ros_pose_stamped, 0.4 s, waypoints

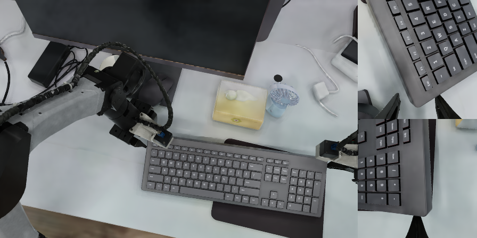R 325 -309 64, 3 45 -89, 100 1 4, 0. L 318 134 51, -3 -41 -91, -93 35 -13, 50. Camera 58 4 811, 39 8 -92, 20 -98 0
right_pose: {position: {x: 0.3253, y: -0.3091, z: 0.0636}, orientation: {x: -0.681, y: -0.695, z: -0.177, w: 0.150}}
right_gripper: {position: 0.0000}
left_pose: {position: {x: 0.3181, y: 0.1337, z: 0.0512}, orientation: {x: 0.547, y: -0.810, z: 0.166, w: 0.132}}
left_gripper: {position: 0.0497}

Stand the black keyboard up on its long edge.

right_pose: {position: {x: 0.2582, y: -0.3002, z: 0.1203}, orientation: {x: -0.681, y: -0.692, z: -0.158, w: 0.182}}
left_pose: {position: {x: 0.2654, y: 0.1149, z: 0.1104}, orientation: {x: 0.455, y: -0.856, z: 0.191, w: 0.153}}
left_gripper: {position: 0.0499}
